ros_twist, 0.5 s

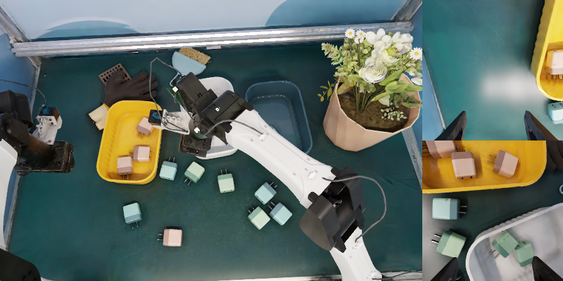R 391 71 134, 25 34 -91, 96 -21 19, 78. L 323 391 144, 11 6 -99, -4 -100 -7, 63. Camera 73 20 847, 38 0 -92, -5 -100 -2

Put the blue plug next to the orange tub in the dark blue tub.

right_twist: {linear: {x: -0.077, y: 0.076, z: -0.058}, angular: {x: -0.07, y: 0.12, z: -0.10}}
right_gripper: {position: 0.079}
left_twist: {linear: {x: 0.001, y: 0.000, z: 0.000}, angular: {x: 0.00, y: 0.00, z: 0.00}}
left_gripper: {position: 0.064}
